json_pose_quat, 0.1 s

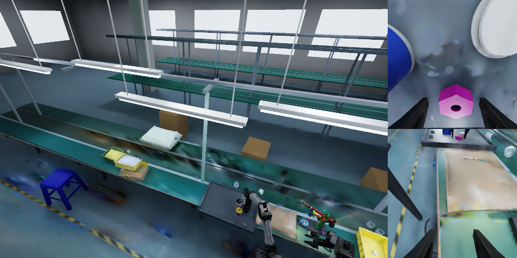R 223 -105 75, 27 83 -49, 96 -24 14, 53. L 386 410 35, 2 -1 -100, 99 -17 2, 71. Camera -861 589 1754, 80 25 -54, 30 -95 0
{"right": {"position": [0.223, -0.105, 0.075], "rotation": [0.261, -0.657, -0.561, -0.432], "gripper": 0.053}, "left": {"position": [0.386, 0.410, 0.035], "rotation": [0.011, 0.764, 0.646, 0.005], "gripper": 0.071}}

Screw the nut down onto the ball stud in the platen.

{"right": {"gripper": 0.054}, "left": {"position": [0.388, 0.411, 0.035], "rotation": [0.012, 0.760, 0.649, 0.011], "gripper": 0.072}}
